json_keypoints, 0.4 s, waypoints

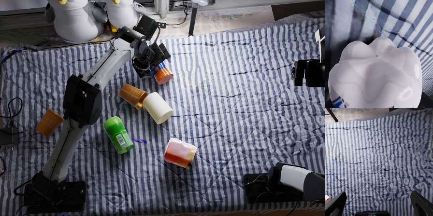R 269 -403 322, 47 0 -88, -1 -100 0, 95. L 438 4 34, -1 -42 -91, 45 -81 37, 89. Camera -75 14 1097, 32 -1 -95, -4 -100 0
{"right": {"points": [212.6, -402.4, 428.4, 269.4, -345.6, 322.4, 268.4, -460.2, 322.4]}, "left": {"points": [439.1, 55.0, 142.8, 461.8, -40.0, 54.5, 413.5, 48.2, 13.8]}}

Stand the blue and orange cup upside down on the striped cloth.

{"left": {"points": [442.5, 58.0, 140.7, 462.4, -32.5, 50.7, 420.4, 45.2, 14.0]}}
